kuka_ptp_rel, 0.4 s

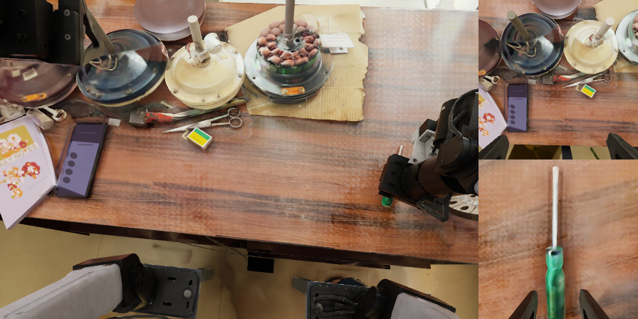R joints -15 78 37 -39 1 3, 219 -257 23, 15 -5 -99, -31 -95 0, 41. L joints 13 76 98 -84 6 10, 273 247 308, 47 1 -88, 2 -100 0, 92. Camera 59 4 546, 35 8 -93, 10 -99 -4

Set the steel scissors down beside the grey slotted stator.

R: PTP_REL {A1 10.65, A2 -1.18, A3 10.73, A4 -11.09, A5 -1.44, A6 -6.25}
R: GRIP(41.5)
